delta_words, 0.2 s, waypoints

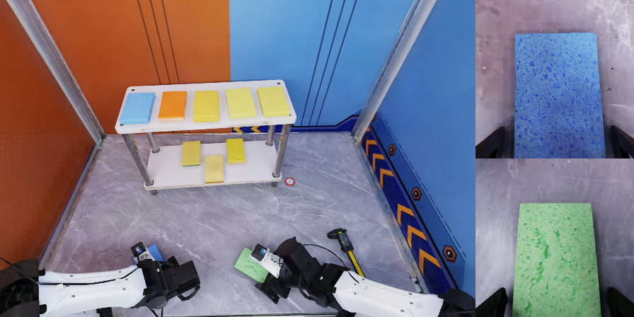R 85 790 230, -52 79 31, 50 -1 87, 93. L -240 792 218, -31 84 44, 82 0 58, 96. Camera 810, 0 76 65, 100 0 0

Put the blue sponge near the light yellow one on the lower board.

R right 0 close 39 L right 0 close 40
